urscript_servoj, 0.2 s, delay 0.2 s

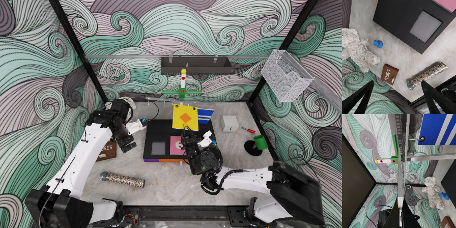R joints 60 92 39 68 47 84, 304 -7 284, 96 21 20, 17 14 -97, 5. L joints -10 81 81 -73 -5 49, 290 266 211, 30 3 -95, -81 -52 -28, 96. Camera -55 59 792, 65 0 -76, 0 -100 0
servoj([1.0546, 1.6038, 0.6892, 1.1920, 0.8269, 1.4721]) # right
rq_move(242) # right
servoj([-0.1681, 1.4082, 1.4102, -1.2765, -0.0797, 0.8625]) # left
rq_move(2) # left

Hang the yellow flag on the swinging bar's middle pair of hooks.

servoj([1.0252, 1.6520, 0.7318, 1.1839, 0.7693, 1.4652]) # right
rq_move(255) # right
rq_move(0) # left
